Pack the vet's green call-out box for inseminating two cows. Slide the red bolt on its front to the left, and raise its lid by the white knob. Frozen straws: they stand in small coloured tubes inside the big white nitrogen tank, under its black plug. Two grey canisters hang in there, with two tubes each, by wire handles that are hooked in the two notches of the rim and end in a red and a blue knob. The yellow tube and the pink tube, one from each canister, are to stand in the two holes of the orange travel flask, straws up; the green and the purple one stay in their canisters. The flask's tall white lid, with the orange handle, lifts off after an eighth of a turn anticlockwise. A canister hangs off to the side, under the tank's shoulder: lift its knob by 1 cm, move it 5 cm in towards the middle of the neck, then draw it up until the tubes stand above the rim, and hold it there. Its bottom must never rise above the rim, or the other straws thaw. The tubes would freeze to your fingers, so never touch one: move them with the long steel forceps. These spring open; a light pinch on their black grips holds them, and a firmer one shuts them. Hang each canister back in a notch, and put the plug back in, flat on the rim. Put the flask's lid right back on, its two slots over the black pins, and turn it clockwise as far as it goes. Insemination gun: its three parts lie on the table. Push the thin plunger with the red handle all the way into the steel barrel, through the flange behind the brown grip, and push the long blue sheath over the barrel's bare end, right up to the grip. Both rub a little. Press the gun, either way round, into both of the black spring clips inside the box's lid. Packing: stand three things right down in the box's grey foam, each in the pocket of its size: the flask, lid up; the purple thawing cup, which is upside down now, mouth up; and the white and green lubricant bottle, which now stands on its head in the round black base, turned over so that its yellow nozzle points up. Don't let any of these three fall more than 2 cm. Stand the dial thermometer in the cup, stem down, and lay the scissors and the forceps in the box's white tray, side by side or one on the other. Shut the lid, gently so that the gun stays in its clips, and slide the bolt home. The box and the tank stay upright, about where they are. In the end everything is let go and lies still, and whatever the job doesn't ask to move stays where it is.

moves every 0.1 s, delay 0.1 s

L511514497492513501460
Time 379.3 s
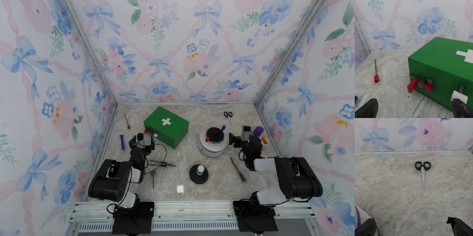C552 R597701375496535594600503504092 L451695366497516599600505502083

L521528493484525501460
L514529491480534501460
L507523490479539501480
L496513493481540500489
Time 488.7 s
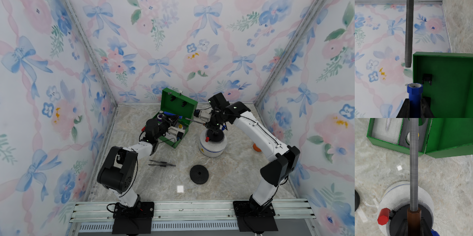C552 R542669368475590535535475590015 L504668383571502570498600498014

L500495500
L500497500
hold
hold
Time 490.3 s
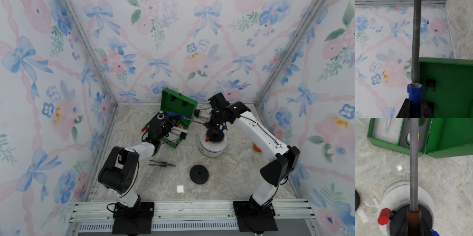C552 R542669368475590535535475590015 L507666382571501570499600499014

L498498498
L499499498
L499502499
L499505500
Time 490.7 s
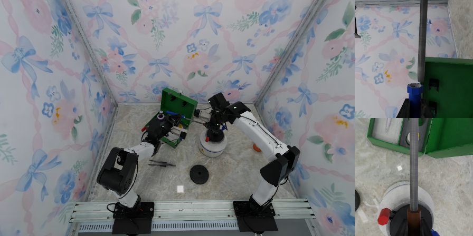C552 R542669368475590535535475590015 L507664381571499570500600501014

L500506500
L500506500
L500505500
L500505500
L500504500
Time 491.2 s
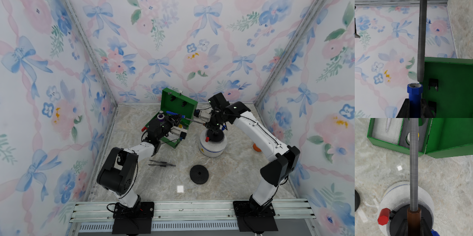C552 R542669368475590535535475590015 L507665381571500570500600500014

L500504500
L500504500
L500503500
L500503500
L500502500
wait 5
L499500500
L499501500
L499502500
hold
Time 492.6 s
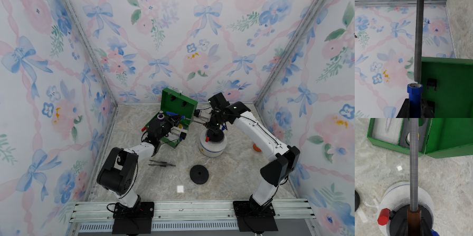C552 R542669368475590535535475590015 L507666381571501570499600499014

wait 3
L501500500
hold
L504500499
L506500499
L508500497
L510500497
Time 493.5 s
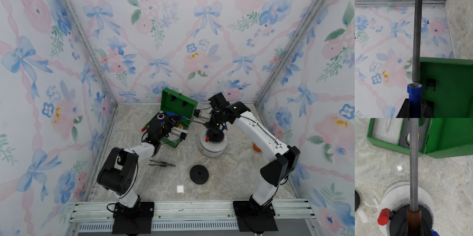C552 R542669368475590535535475590015 L508666381571501570499600499014

L510500497
L510500497
L510499497
L510499496
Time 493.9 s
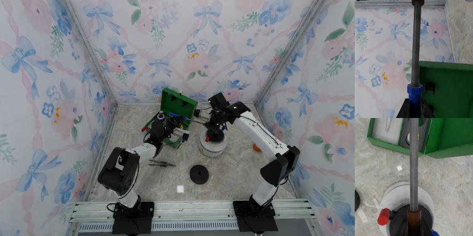C552 R542669368475590535535475590015 L511666380571501571499600499014

L507499498
L504500499
hold
hold
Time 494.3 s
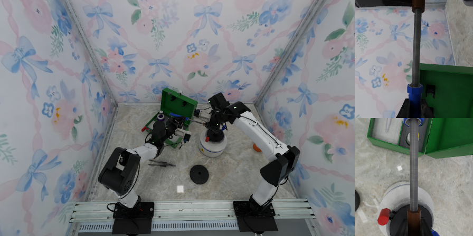C552 R542669368475590535535475590015 L512667379571501571499600499014

L502500499
L502500499
hold
hold
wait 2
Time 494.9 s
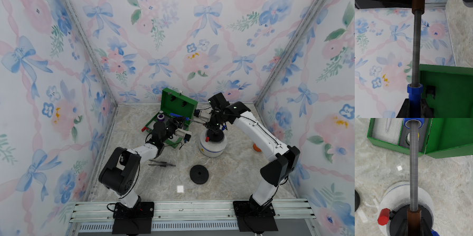C552 R542669368475590535535475590015 L513666379571501570499600499014

hold
R499500500 L501500500
R498500501 L501501500500499502500
R495500502 L504501499
R492500503 L507501498500499503500
R490500503 L509500497
R490499503 L510500497500499502500
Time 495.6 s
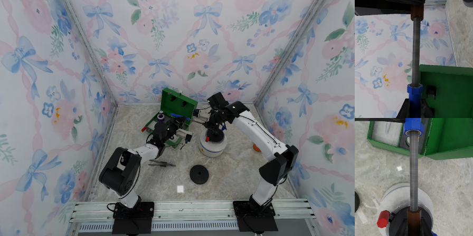C552 R540669369475590535534475591015 L514667378570501571498600501014

R490499503 L510499498
R490499503 L510499498
R491499503 L510499498
R491499503 L510499499
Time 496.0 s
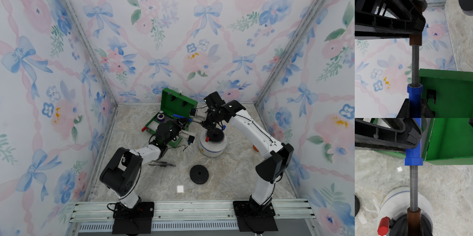C552 R537669370474590534533475591014 L517667377569501572497600501014

R491499504 L511499498
R489498504 L513499497
R489498505 L514498497
R489497505 L514498498
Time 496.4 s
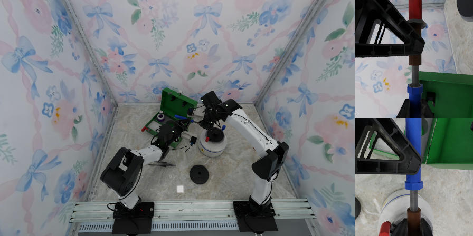C552 R534669371475591534533475591014 L520667375569502572496600501014

R491497505 L512497499499501500500
R494497504 L509497499
R497498503 L506498500
R498498502 L506498500
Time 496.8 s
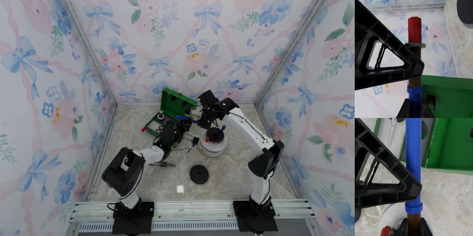C552 R532669371475591533533476591014 L522667375569502573496600501014

R498498502 L506498500
R498498503 L506498500
R498498503 L506498500
R497499502 L505498499
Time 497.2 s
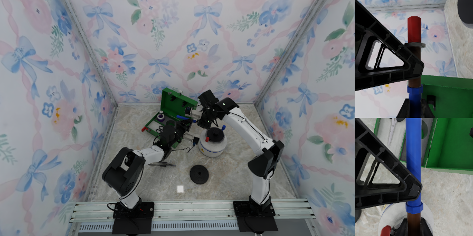C552 R532668372475591534534475591014 L522667375569502573496600501014

R497500502 L505499498
R497500501 L504500498
R496500501 L504500497
R496500501 L503499497
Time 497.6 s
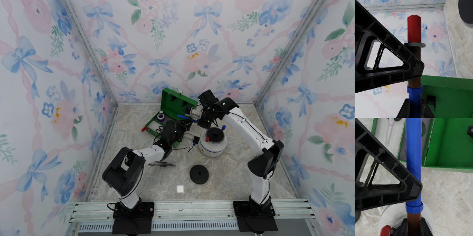C552 R532668372477591534535475590014 L523667376568503573496600500014

R496500501 L503499497
R496499501 L503499497
R497499501 L503498497
R497499501 L503498497
R497499501 L503498497
R497499501 L503498498
R498499501 L502499498
R499500500 L501500499
R500500500500500500518 L500500500500501500500
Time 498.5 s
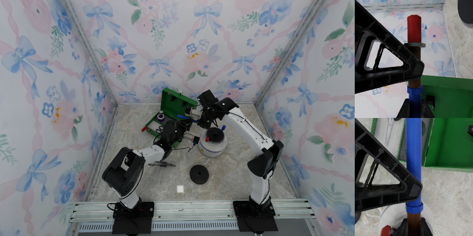C552 R532668372477591534535475590014 L523667376568503573496600500014

R501500500500500500518
R506500494498500498511 L497500502
R509499488495500497500 L494498505
R513485485496504500500 L494500506500500500500
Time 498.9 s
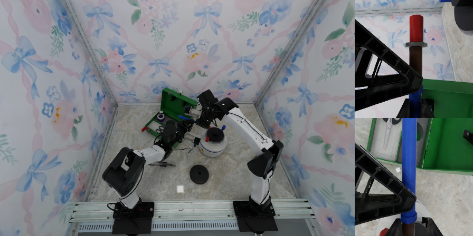C552 R530667372474590536535474590032 L525668373572504570495600499014

R521473484497508502500 L490501510499501500500
R541469480498516505500 L477508523496506501500
R556465475500522508500 L467513533493512502500
R568472466500523506500 L449516552491512503500
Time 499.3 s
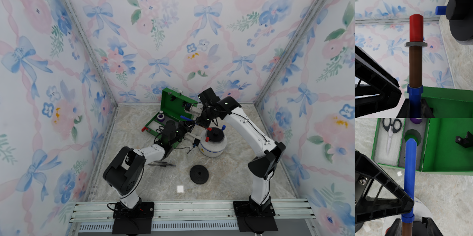C552 R533660370472587540545476586032 L525670375579507561494600496014

R571482463500521503500 L436516563490509503500
R554496470498514499500 L434512566492507502500
R538507478495509495500 L436512564492505502500
R526511488495506494500 L448510557494502502500
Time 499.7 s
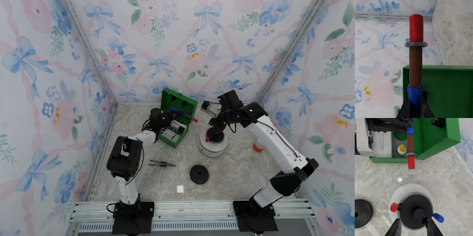C552 R546652362471583547559477577032 L507673397584512553493599489014

R524513490494505493500 L458508552496499501500
R524513489494505493500 L475509542498497501500
R524511489495504493500 L488510536499496501500
R524511489495504493500 L491510527499495501500
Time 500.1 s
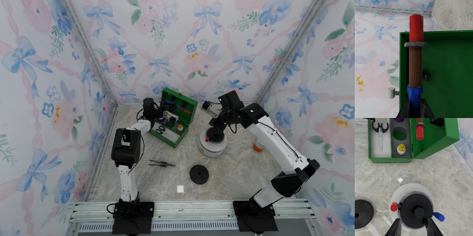C552 R546654363471584547560478577032 L502675411586513550492599487014

R524510489495504493500 L489507522500495501500
R521507489496503494500 L485504516500494501500
R516503489496502495500 L482501515500493501500
R510502490497500497500 L480501513500493501500
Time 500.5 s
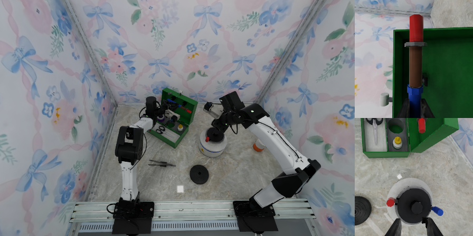C552 R550655362476586546562477575032 L504676412586513548492599487014

R505503493497500498500 L480502513500493501500
R502502497 L480501513500493501500
L480502513500492501500
L483502512500493501500
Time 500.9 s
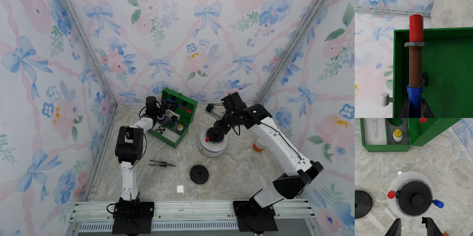C552 R552656360478587544562477575032 L503675413586513549492599487014

R498500501 L484502511500494501500
R498500502 L488502508500495501500
R498499502 L494501504
R498499502
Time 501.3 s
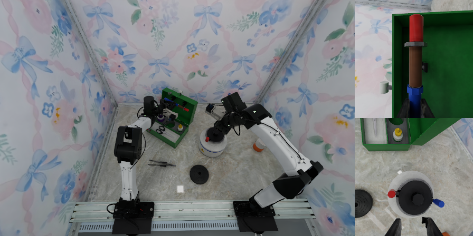C552 R552656359478587544562478575032 L499676415583514554492599486014

R498499502 L502500499
R498500502 L502500498
R498499502 L502500499
R498499502
R498499502 L501500501
R498500501 L500501503500499499500
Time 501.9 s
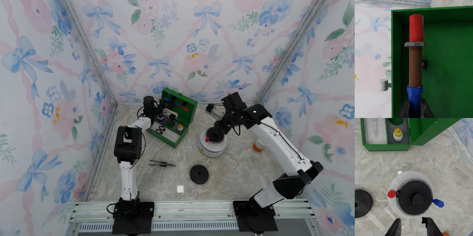C552 R552655360478587544562477575032 L499676416583514554492599486014

R499501501 L502502505
R499502501 L504503508
R499501501 L506503509
R499502501 L508501509
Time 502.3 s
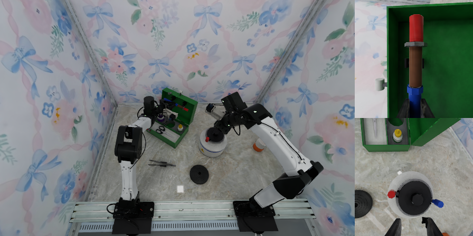C552 R552655360478587544562477575032 L499678417582515555492599485014

R499501501 L509499508
L510498508
L509497507
L508498507
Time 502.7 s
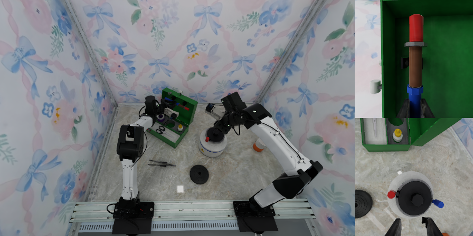C552 R552656360478587544562477576032 L501678420582514555492599487014

L506499504
L505499503
L504500501
L504500501
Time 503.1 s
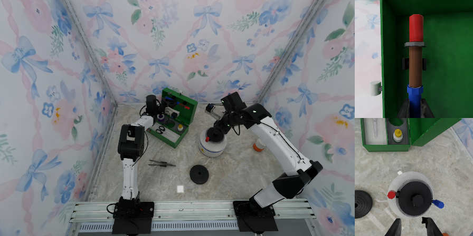C552 R552656360478587544561478576032 L501678421582514555492599488014

L504500501
L504500501
L504500500
L502500500
L501501500
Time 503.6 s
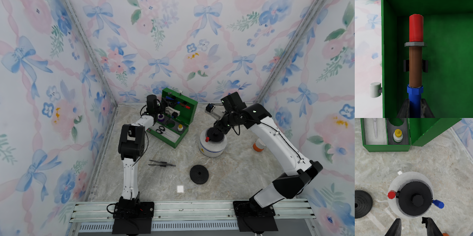C552 R552656360478587544561478576032 L502678421582514555492599487014

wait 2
L501501501
L502502502
L503502504499499500500
L505503505
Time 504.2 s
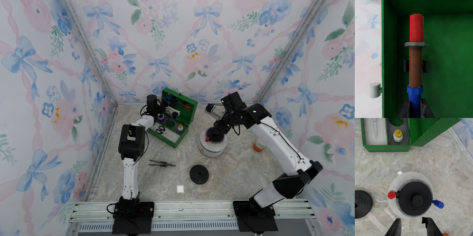C552 R552656360478587544561478576032 L502678422583514555493599486014

L506503506
L508504507
L507503505
L505502503
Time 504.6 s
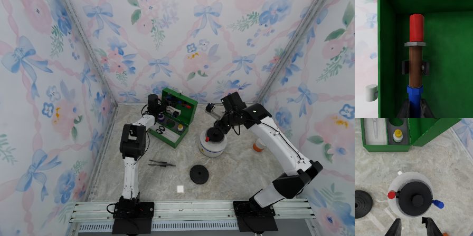C552 R552656360478587544561478576032 L504679424582514555493599486014

L503502501
L503502501
L503502501
L503502501
L503502501
L502501500
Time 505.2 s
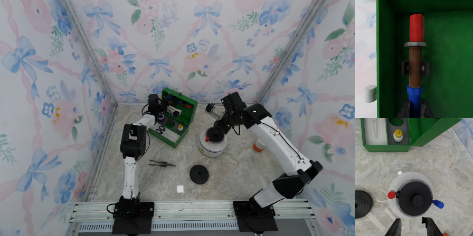C552 R552656360478587544561478576032 L504679424582514555493599486014

L502501500
L502501500
L502501500
L502501500
L502501500
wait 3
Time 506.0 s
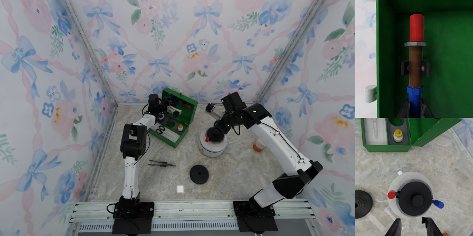C552 R552656360478587544561478576032 L504679424582514555493599486014

hold
hold
L501501499500501499529
L501501499500501499529
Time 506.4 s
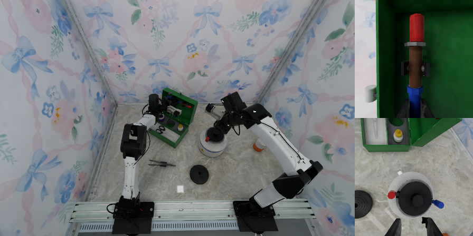C552 R552656360478587544561478576032 L505679424581514556493599485024

L499500499500501499517
L490497501
L486495503
L487495502
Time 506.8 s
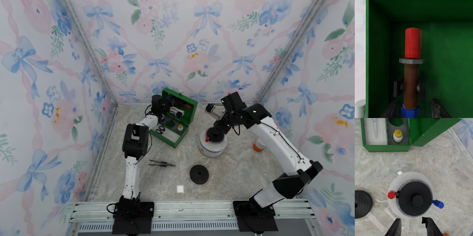C552 R552656360478587544561478576032 L507680424582514555493599484041

L492496500
L499496497
L501495493502502500500
L500494491
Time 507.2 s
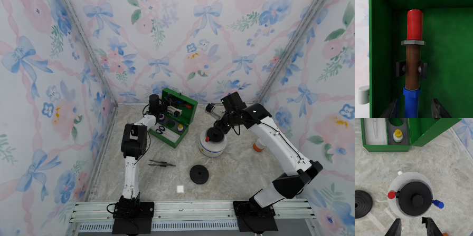C552 R552656360478587544561478576032 L504680424582514556494599485041

L495492484
L491485479503502500500
L485478473503501500500
L480478470
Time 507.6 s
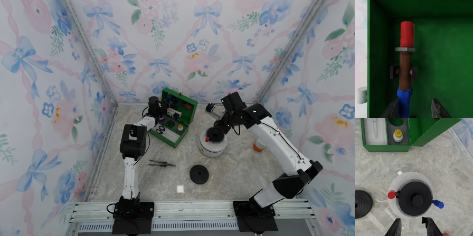C552 R552656360478587544561478576032 L503681419583514555494598483041

L483479476503500501500
L488480484504500501500
L495483492504500501500
L498490494
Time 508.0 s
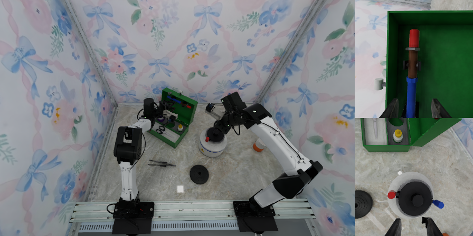C552 R552656360478587544561478576032 L498678414582514555494599484041

L499492495
L499491495
L499491496
L499490496
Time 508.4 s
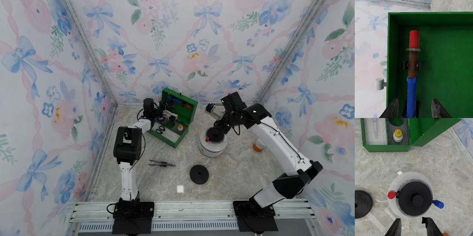C552 R552656360478587544562478576032 L498678413582514555494598484041

L499490497
L499493498
L499498499
L500503500
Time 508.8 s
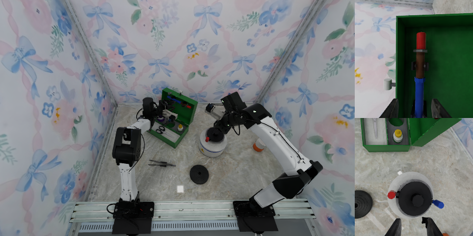C552 R552656360478587544562478576032 L498674413582513555493599487041

L500505500
L500504500
L500504500
L500504500
L500503500
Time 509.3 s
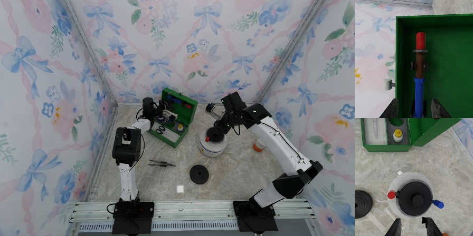C552 R552656360478587544562478576032 L498675413582513555493599486041

L500502500
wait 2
R507502500500499502500
R514504500500499505500
R537512497499503506500
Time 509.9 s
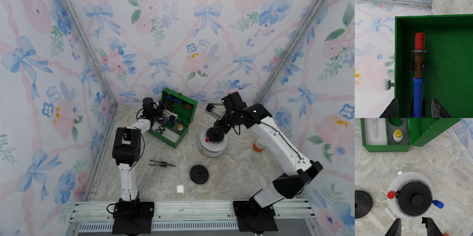C552 R554657361477587543562479575032 L498675413582514555493599486041

R555516491499505507500
R568515487501509509500
R571514488502510510500
R570515490504511510500
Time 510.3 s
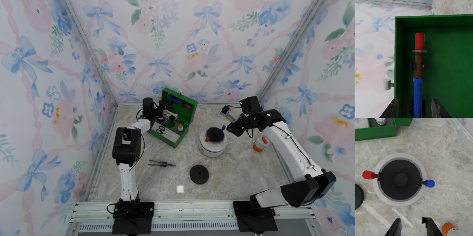C552 R578664359478588543574486566032 L498675412582514555493599486041

R568518492504512509500
R568520492505513509500
R568519493507513509500
R570518494509514509500
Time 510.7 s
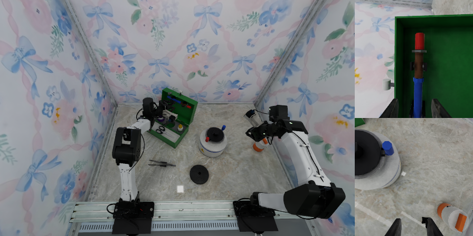C552 R605672356481585548588493547032 L498675412582514555493599486041

R570518494510515508500
R566517495510514506500
R563519496509514505500
R547524503507510504500
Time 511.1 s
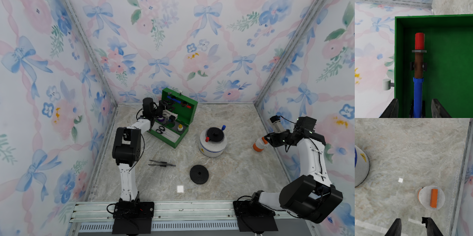C552 R631677353490580558597495524032 L498675412582514555493599486041

R534528508506508503500
R510530511503502504500
R495531512501499505500
R490521509500498505500
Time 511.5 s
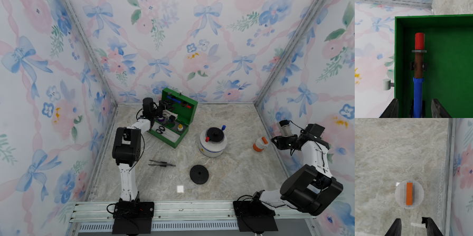C552 R641687355492579561599497517032 L498675412582514555493599486041

R490513505500499504500
R490505503501499503500
R491504502501499503500
R490505500500499504500
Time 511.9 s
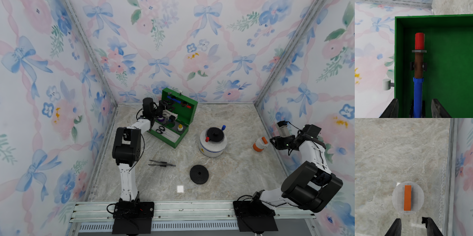C552 R641689356492579561599497517032 L498675412582514555493599486041

R489505500500499504500
R490504499500499503500
R493502499
R497499500
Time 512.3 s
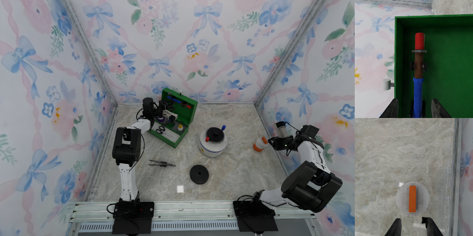C552 R638691356489579560598501518032 L498675412582514555493599486041

R500497500
R500496500
R500497500
R500497500
R500498500
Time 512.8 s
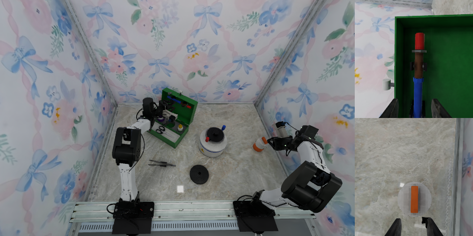C552 R638690356489579561598500518032 L498675412582514555493599486041

hold
hold
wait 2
R503502506501501499500
R506504512503503497500
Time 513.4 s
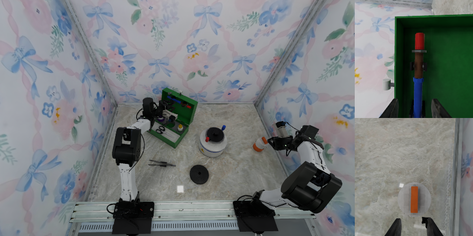C552 R638690357489578561598500518032 L498675412582514555493599486041

R505515518503503498500
R504526520501503499500
R502532518498503500500
R502536515496503501500
